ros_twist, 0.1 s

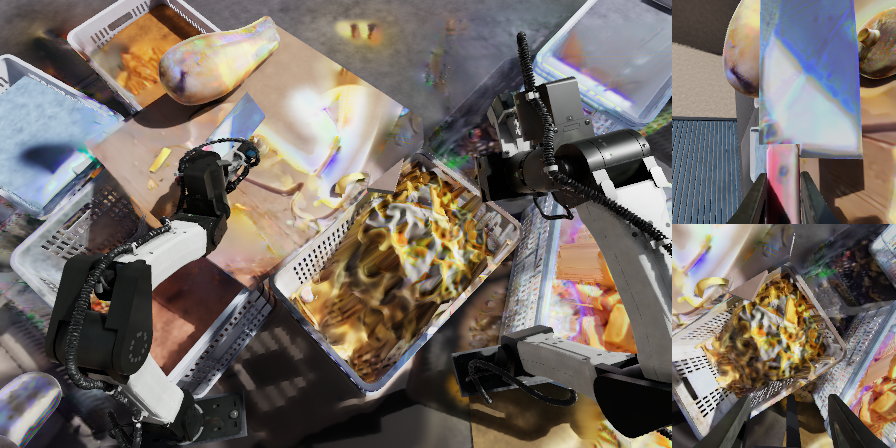R 280 -285 631, 46 2 -89, 3 -100 -1, 54. L 502 226 486, 90 20 -39, -31 -35 -88, 24. Camera -11 2 1227, 39 -3 -92, -16 -99 -3

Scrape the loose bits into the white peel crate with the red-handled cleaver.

right_twist: {linear: {x: 0.000, y: 0.000, z: 0.000}, angular: {x: 0.00, y: 0.00, z: 0.00}}
right_gripper: {position: 0.055}
left_twist: {linear: {x: 0.054, y: 0.031, z: -0.004}, angular: {x: -0.01, y: 0.02, z: 0.02}}
left_gripper: {position: 0.000}
